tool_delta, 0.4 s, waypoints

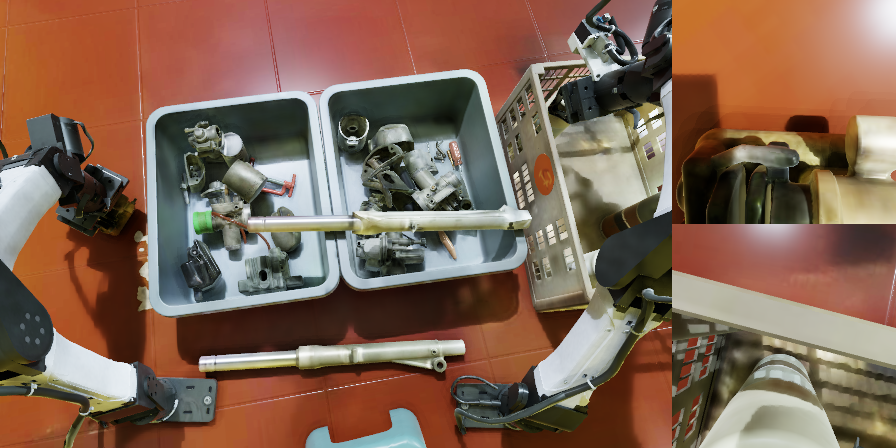R 398 639 396, -13 92 36, 95 1 32, 60. L -455 756 250, -23 97 11, 43 0 90, 74. Camera 784, -1 96 27, 100 1 0

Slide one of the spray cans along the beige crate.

R500500500499501500485 L495500514502497501459
